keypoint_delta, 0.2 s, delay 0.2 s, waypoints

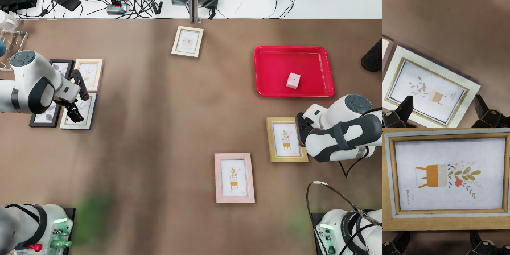R 447 964 304, 0 100 -1, 0 1 100, 89. L -489 904 434, 0 100 0, 43 0 -90, 89. Camera 973, -2 93 37, 100 3 0

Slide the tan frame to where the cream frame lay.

R460500489472501501528499503 L500500500502499500500500499
